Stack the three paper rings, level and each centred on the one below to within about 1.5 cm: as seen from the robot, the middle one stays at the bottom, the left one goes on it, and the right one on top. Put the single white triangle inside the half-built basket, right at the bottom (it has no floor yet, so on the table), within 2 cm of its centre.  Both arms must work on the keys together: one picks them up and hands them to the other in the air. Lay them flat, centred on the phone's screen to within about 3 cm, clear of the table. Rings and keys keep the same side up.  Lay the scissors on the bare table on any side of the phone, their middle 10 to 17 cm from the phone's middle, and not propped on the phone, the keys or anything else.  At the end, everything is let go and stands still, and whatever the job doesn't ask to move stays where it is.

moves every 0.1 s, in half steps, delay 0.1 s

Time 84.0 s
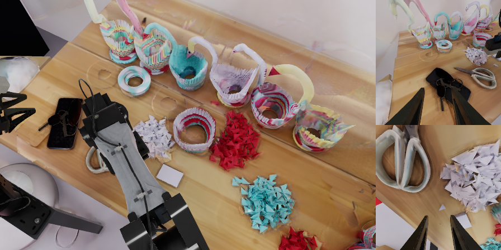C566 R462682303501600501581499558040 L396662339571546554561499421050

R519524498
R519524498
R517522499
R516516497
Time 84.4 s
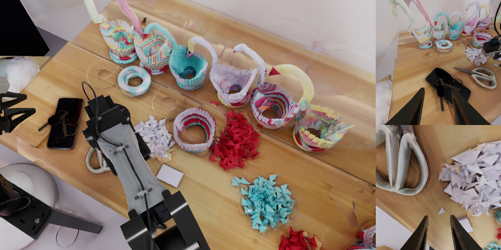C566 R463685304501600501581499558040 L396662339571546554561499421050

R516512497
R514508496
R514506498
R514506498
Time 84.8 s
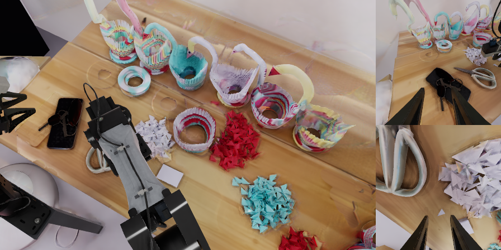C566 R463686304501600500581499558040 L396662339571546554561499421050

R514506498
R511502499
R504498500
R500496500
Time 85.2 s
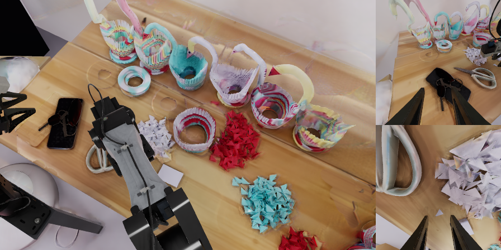C566 R465687303501600498582500558040 L396662339571546554561499421050

R497496499
R498494501
R498494501
R498494501
R498494501
R498494501
R498494501
R498494501
R500494500
R498494501
R500494500
R498494501
R498494501
R498494501
R501494502
R501494502
R503500501502500499495
R504506500502500499495
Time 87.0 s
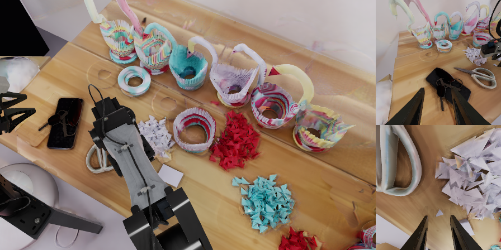C566 R465688303501600498581500558038 L396662339571546554561499421050

R505512497502500499490
R507514497500500500490
R508512498500500500492
R506508499
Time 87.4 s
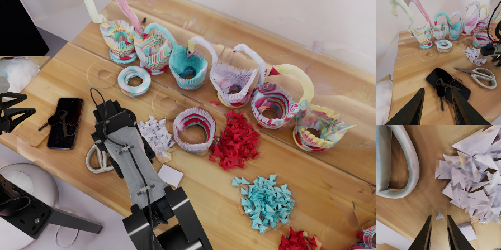C566 R465690302501600498581500558027 L396662339571546554561499421050

R505504502
R505504502
R504504505
R505506502
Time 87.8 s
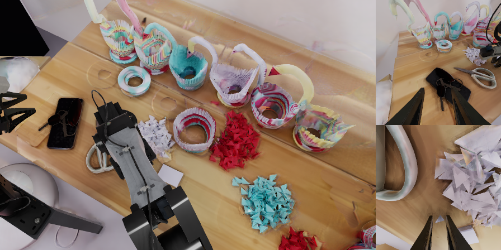C566 R465691302501600498581500558025 L396662339571546554561499421050

R505506502
R505506502
R505504502
R505504502
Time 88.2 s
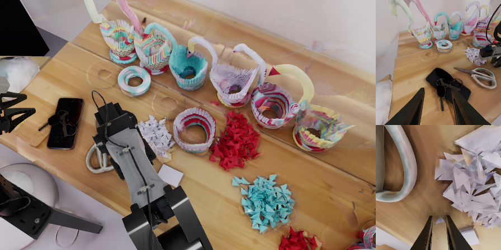C566 R465692303500600499581500558025 L396662339571546554561499421050

R505504502
R505504502
R504504500
R504504500
R504504500
R504504500
R504504500
R504504498
R504504498
R504504498
R502504499
R502504499
R502504499
R502504499
R502504499
R502504499
R502504499
R502504499499500498476
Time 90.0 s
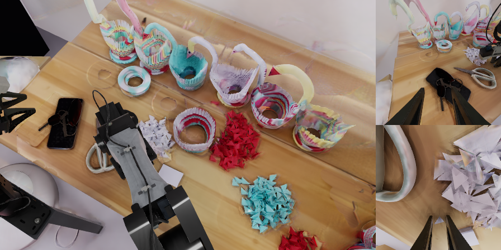C566 R465692303500600499581501558025 L396662339571546554561499421050

R502504499499500498476
R496506497499498498494
R494506496500498500494
R494506496500498500494
R496506495
R496506497
R498506496
R498506496
R498506496
R499506498
R499506498
R498506496
R496506497
R499506498
R498478501
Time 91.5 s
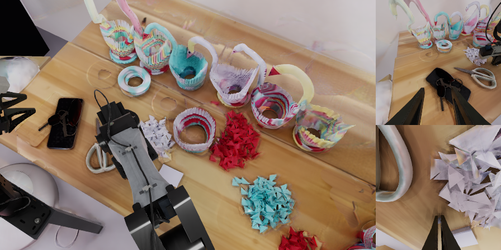C566 R466692303500600499582500558007 L396662339571546554561499421050

R495448504
R506406522
R509372551511500506495
R527392567519500507495
R548428570520500506495
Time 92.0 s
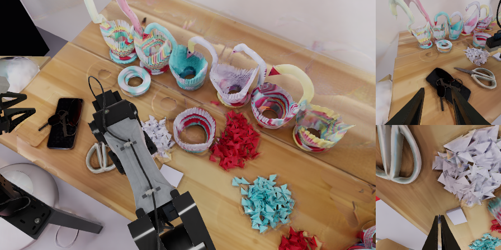C566 R468676306500600499581500558007 L396662339571546554561499421050

R566452560517500503495
R548456546514498502495
R547450549517496503495
R550444556522496505495
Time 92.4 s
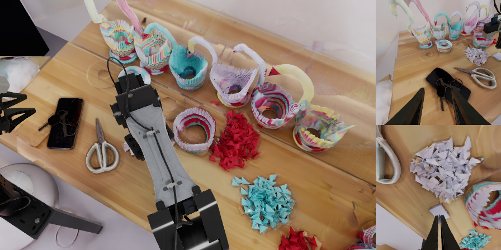C566 R477675311501600501582499557007 L396662339571546554561499421050

R562442562524496504495
R551442553522498505495
R552444555520496504495
R546446560520496504495
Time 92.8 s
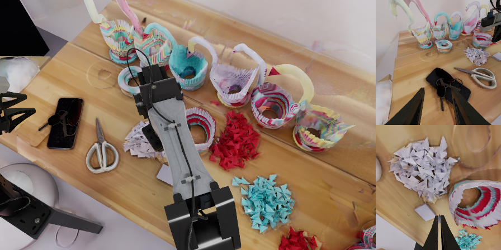C566 R488674318500600505582498557007 L396662339571546554561499421050

R545454558517496503495
R545476549510496502495
R533498533
R524508528
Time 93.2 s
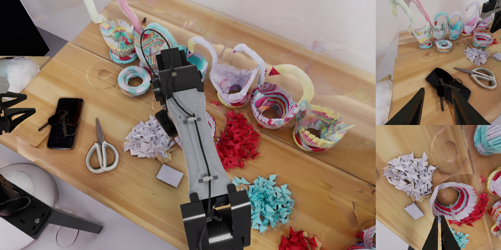C566 R496668325498599512582494557007 L396662339571546554561499421050

R518506525
R517500527
R516498525
R515498524
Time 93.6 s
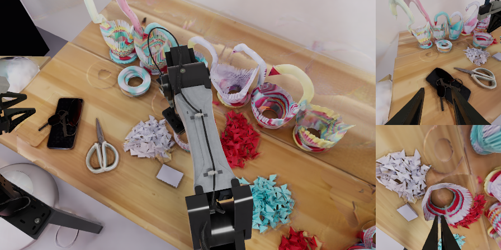C566 R499670328499599511581494558007 L396662339571546554561499421050

R513500523
R514500520
R511500519
R508498516
